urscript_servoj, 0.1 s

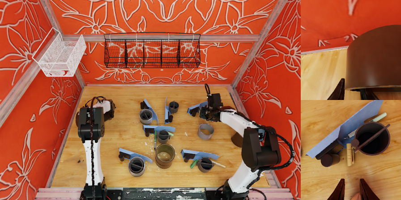R joints 6 101 68 -25 4 21, 432 -265 77, 52 -1 -85, -23 -97 -13, 25. L joints 1 135 93 -67 -62 -92, 375 465 40, -18 88 -45, 96 5 -28, 25. Camera -126 68 894, 64 0 -77, 0 -100 0
servoj([0.1118, 1.7598, 1.1799, -0.4410, 0.0730, 0.3614]) # right
rq_move(186) # right
servoj([0.0228, 2.3479, 1.6305, -1.1733, -1.0855, -1.6089]) # left
rq_move(187) # left

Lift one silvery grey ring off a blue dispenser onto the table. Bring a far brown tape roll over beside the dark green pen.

servoj([0.1076, 1.8157, 1.2156, -0.4257, 0.0419, 0.3447]) # right
rq_move(188) # right
servoj([0.0320, 2.2996, 1.5990, -1.1326, -1.0930, -1.5934]) # left
rq_move(183) # left
